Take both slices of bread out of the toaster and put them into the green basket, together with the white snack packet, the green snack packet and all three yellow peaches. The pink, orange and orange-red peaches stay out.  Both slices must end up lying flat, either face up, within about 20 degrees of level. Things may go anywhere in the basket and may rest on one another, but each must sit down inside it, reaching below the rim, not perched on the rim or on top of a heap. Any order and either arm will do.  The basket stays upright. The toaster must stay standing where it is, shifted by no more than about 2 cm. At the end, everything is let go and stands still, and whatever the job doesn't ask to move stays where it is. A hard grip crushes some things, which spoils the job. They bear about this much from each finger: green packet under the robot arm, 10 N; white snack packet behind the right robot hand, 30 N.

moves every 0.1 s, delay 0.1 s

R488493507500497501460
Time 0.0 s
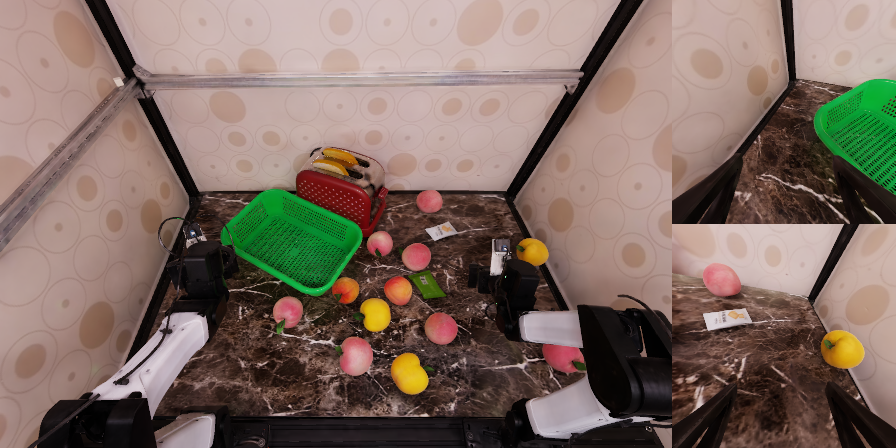C551 R607682362524544587596476486091 L416659351450541576586515548091

R475485515501495502460
R457474526502490503476
R446462535504486505500
R441457538504483507500
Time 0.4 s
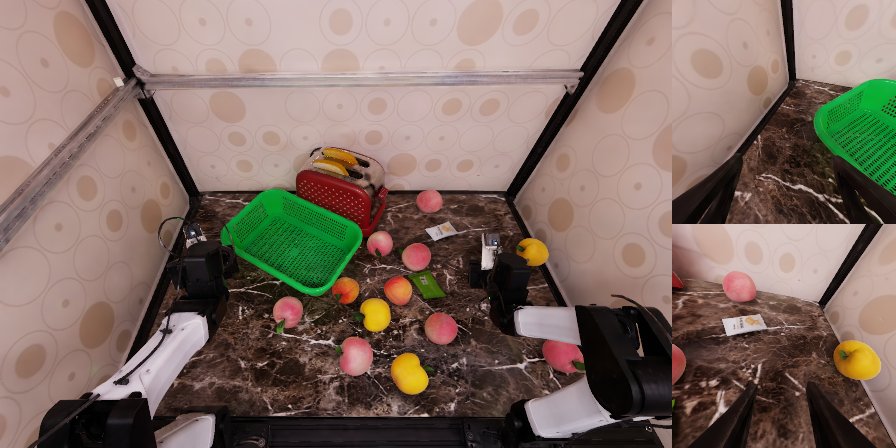C551 R598678367516544588597477493050 L416659351450541576586515548091

R437458538503479508500
R433461537502475509500
R430467536501472509500
R427472535499470509500
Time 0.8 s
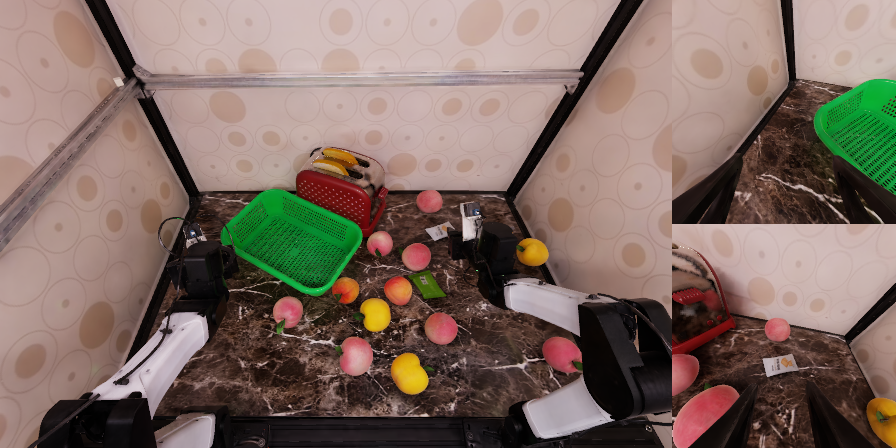C551 R580662381494536593598484512049 L416659351450541576586515548091

R425472535498468509500
R424469534499467509500
R424467533499466509500
R422471531499467508500
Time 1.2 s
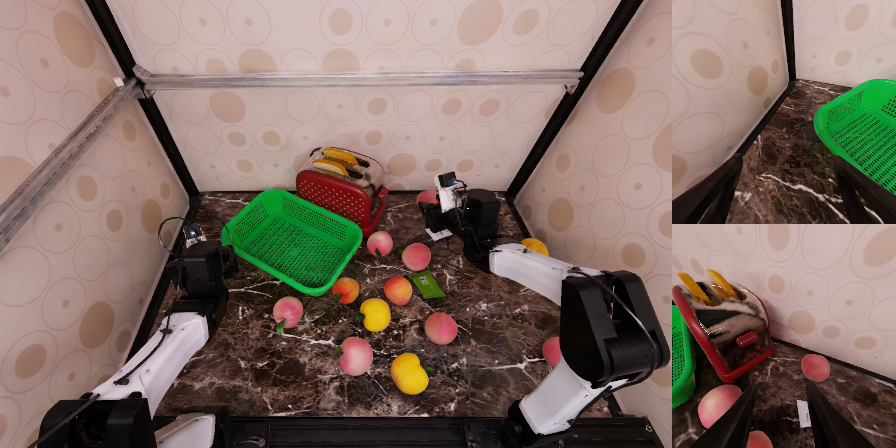C551 R559650395464531588591492540049 L416659351450541576586515548091

R421474530498467507500
R422482527497470506500
R424489525497473505500
R433501520496478503500
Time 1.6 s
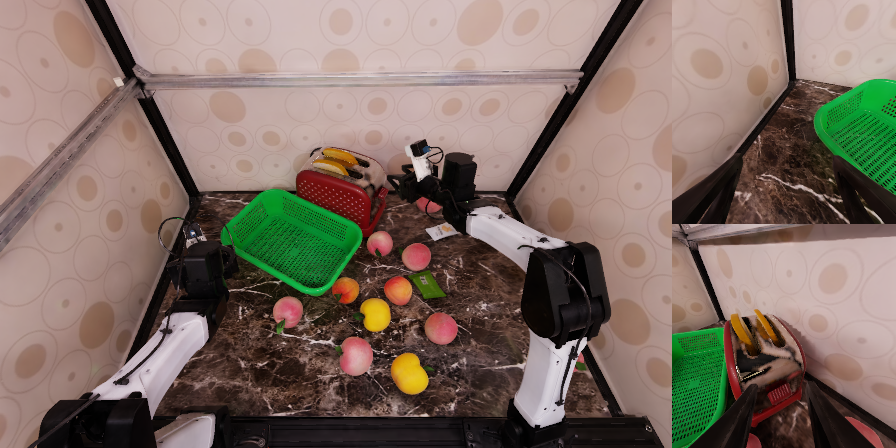C551 R536639409437524574576496565049 L416659351450541576586515548091

R440511516495482502500
R454520510494488500500
R465523507495493500500
R479518502495496500500
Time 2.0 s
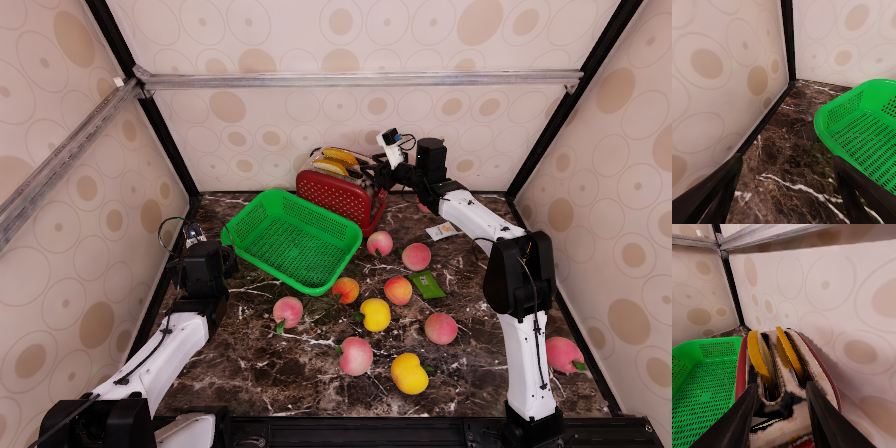C551 R519639416425522563564498577049 L416659351450541576586515548091

R488510501497498500500
R494503500
R495500500
R495500500
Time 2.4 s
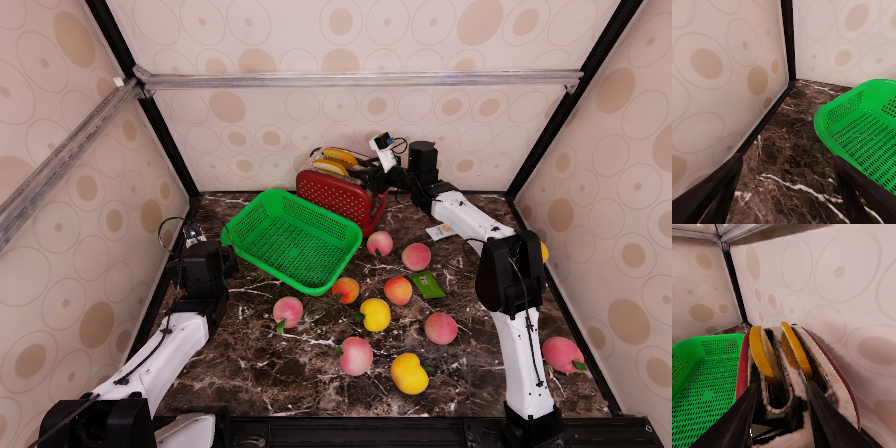C551 R516643416424524561563499578049 L416659351450541576586515548091

R495501500
R495500500
R495501500
R495500500
R495500500
R495501500
R495500500
R495501500
R495500500
R495500500
R495500500
R495501500
R495500500
R495502500
R496503500
R496504500
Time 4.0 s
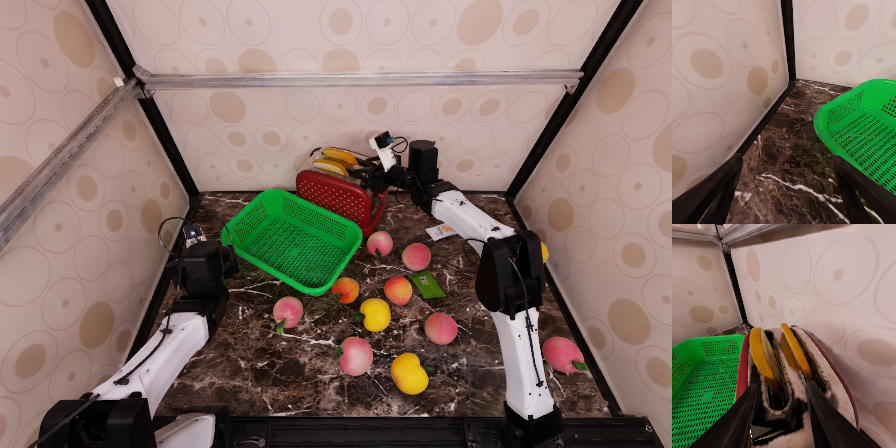C551 R516642416424523561563499578049 L416659351450541576586515548091

R496504500
R495504500
R496504500
R495504500
R495504500
R496504500
R495504500
R496505500
R496505500
R489506502
R483507504
R476508507497499499500
R471512508496499499500
R473515508496500498500
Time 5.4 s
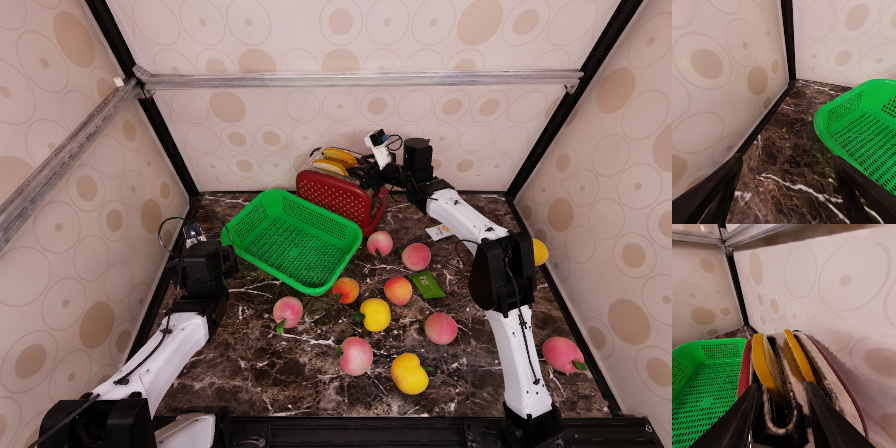C551 R511641418423522560561498579049 L416659351450541576586515548091

R477520507495501498500
R483522507494502498500
R487520507495502498500
R493516504496502498500
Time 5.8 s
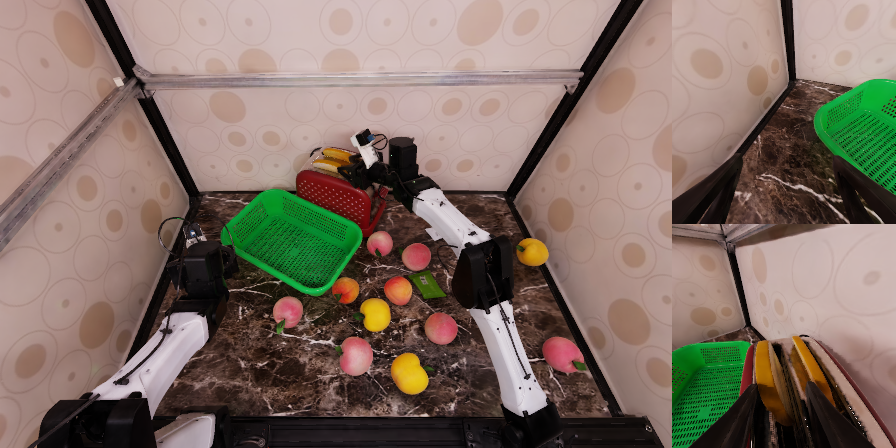C551 R504643420422523559560499580049 L416659351450541576586515548091

R497513502496502499500
R498509500497501499500
R498508501
R498507500
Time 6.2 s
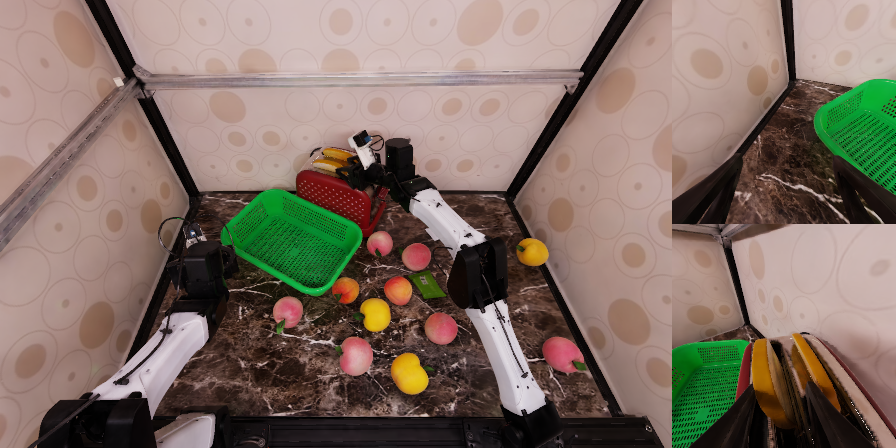C551 R503645421423525559561500580049 L416659351450541576586515548091

R498507501
R498507501
R498507501
R498507501
R498507501
R498507501
R498507501
R498507501
R498506501
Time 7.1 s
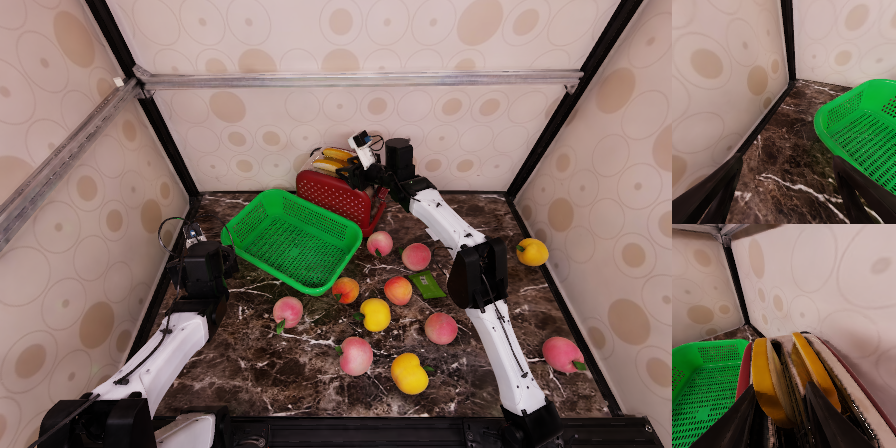C551 R503645421423525559561500579049 L416659351450541576586515548091

R498505500
R498502499
R499500499
hold
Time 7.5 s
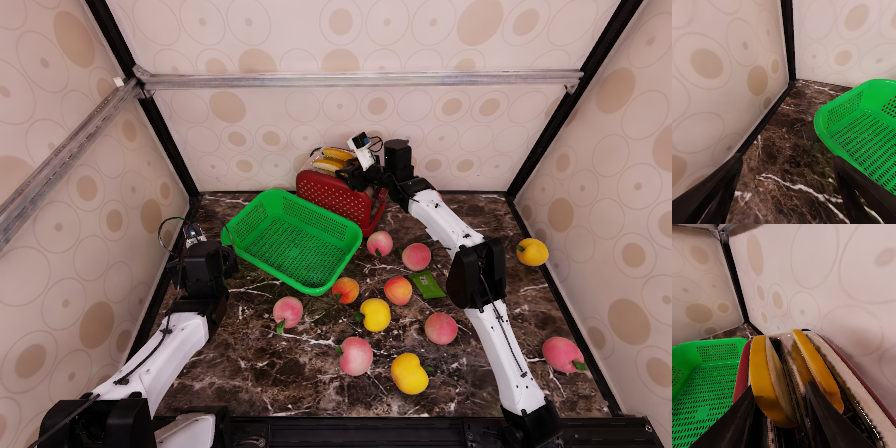C551 R503647421423526559561501579049 L416659351450541576586515548091

R499500500500500500495
R500500500500500500495
R499500500500500500491
R499500500500500500491
R499500500500500500491
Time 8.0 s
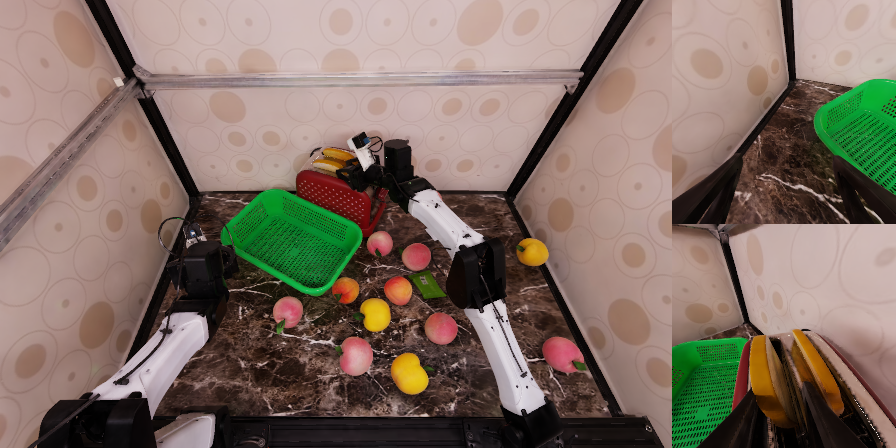C551 R503647421423526559561501579040 L416659351450541576586515548091

R500500500500500500491
R499500499500500500491
R500501500500500500491
R500501500500500500491
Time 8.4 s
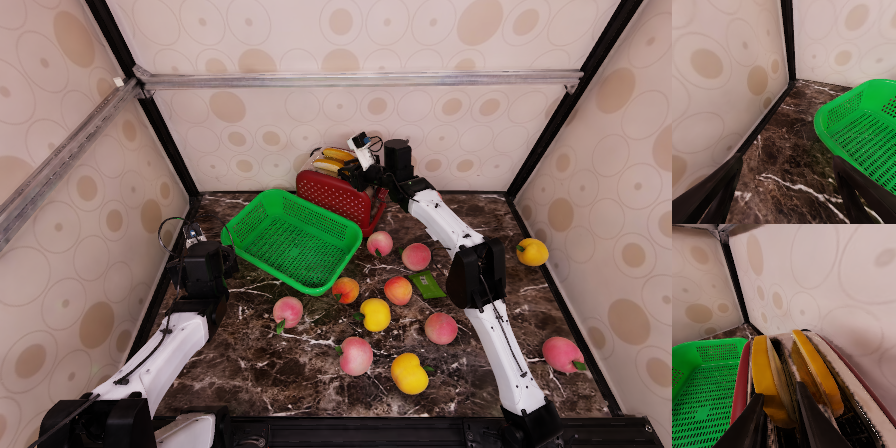C551 R503647421423526559561501579027 L416659351450541576586515548091

R500501499500500500491
R499501499500500500491
R500501499499500500491
R500501500499500500492
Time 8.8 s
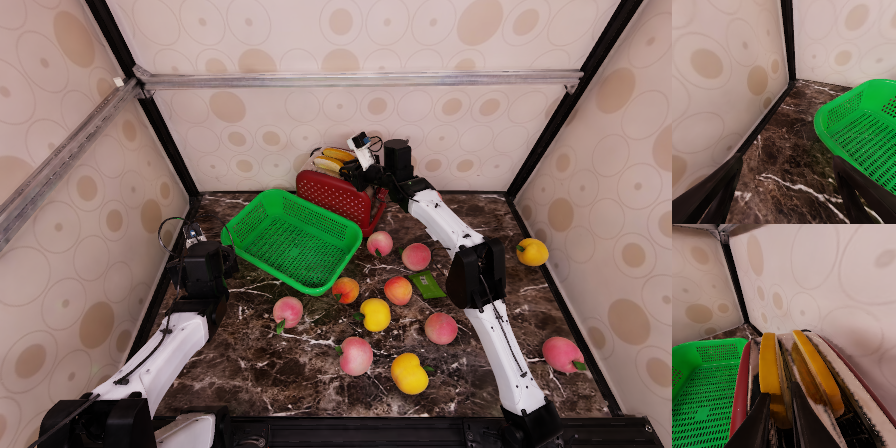C551 R502647421423526559561500579017 L416659351450541576586515548091

R500501500499500500493
R500501500500500500495
R500501499500500500495
R504494497501496502506
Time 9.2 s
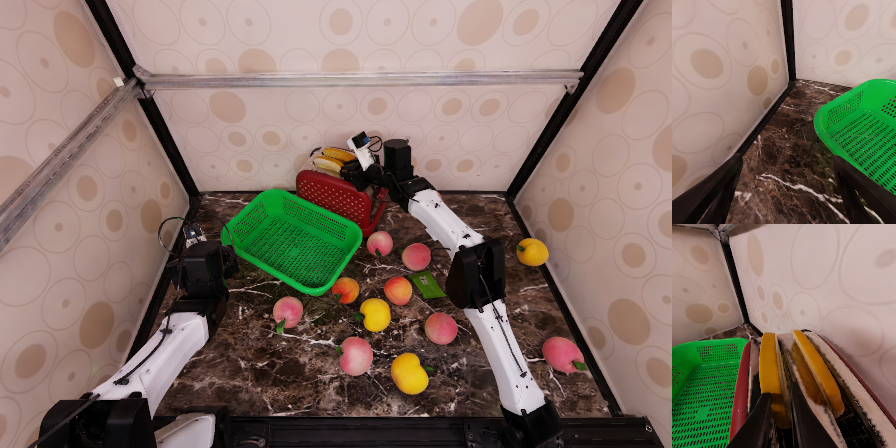C551 R502647421423526559561500579016 L416659351450541576586515548091

R508487495502492504500
R513475494504489508500
R514463490507485512500
R516450487509484515500
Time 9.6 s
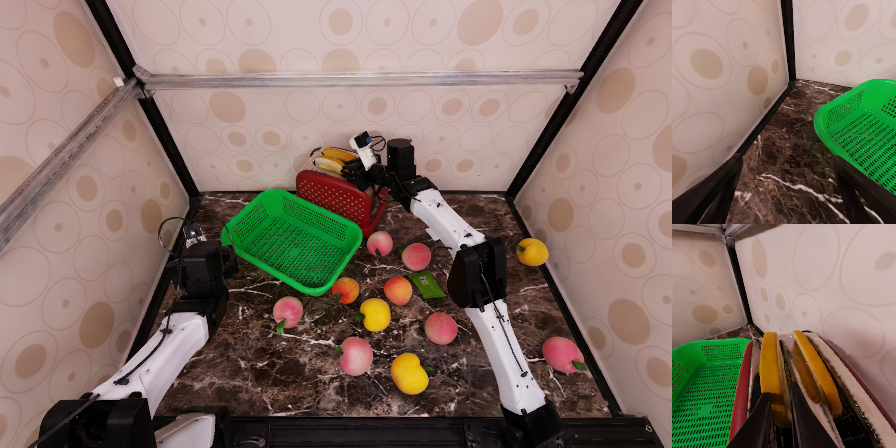C551 R504646421420524555557502582016 L416659351450541576586515548091

R516436485511485516500
R517422483513487517500
R517411481515489518500
R518410480514491517500
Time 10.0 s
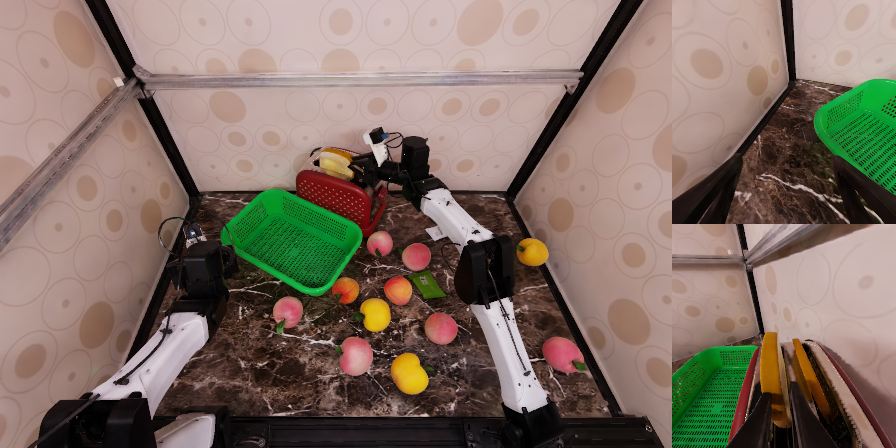C551 R509639420412511547547506588015 L416659351450541576586515548091

R518413480513493515500
R517423481511495512500
R517431482510497510500
R516438484509498509500
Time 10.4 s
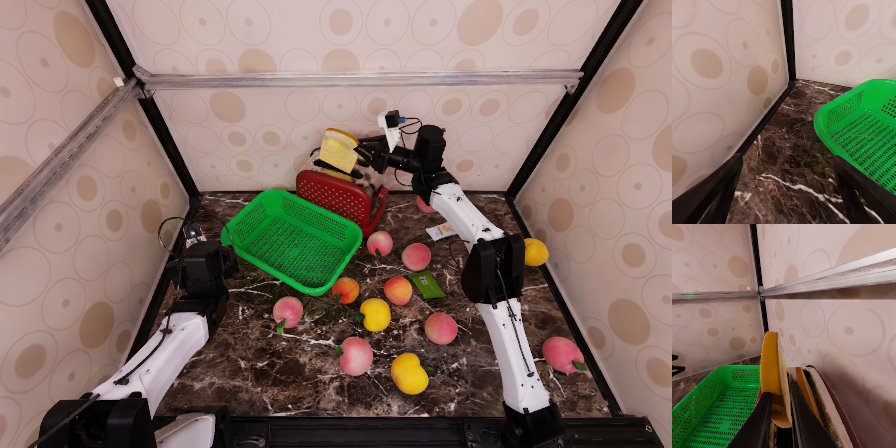C551 R512624418409496542542506591015 L416659351450541576586515548091

R516442485509499508500
R513452486508500506500
R511461488506500504500
R509468489505500502500
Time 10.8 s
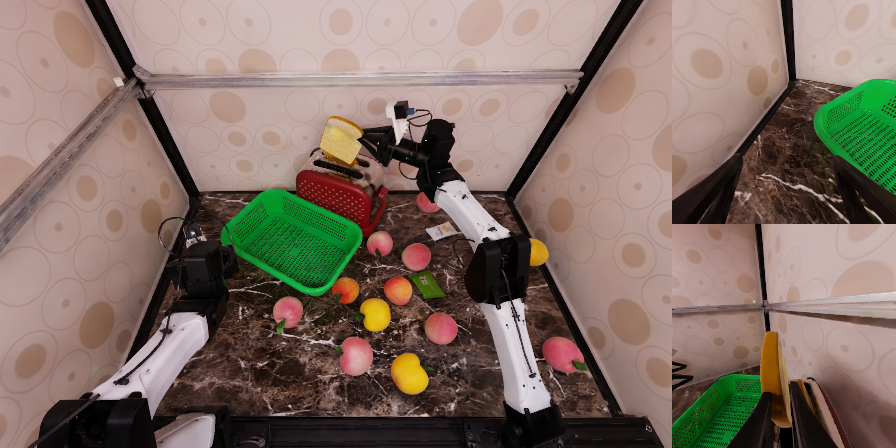C551 R514615416409489541540505591015 L416659351450541576586515548091

R508472491505500502500
R508472491505500501500
R508472491505500501500
R508472491505500501500
R508472491505500501500
R509472491505501501500
R508473492505501501500
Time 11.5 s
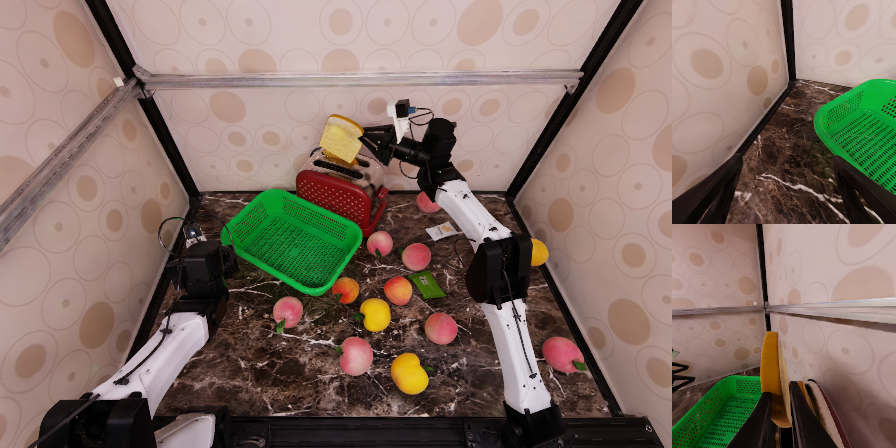C551 R514614416409489540540505592015 L416659351450541576586515548091

R507476492504501501500
R506481494504501501500
R506484495503500501500
R506485495503501501500
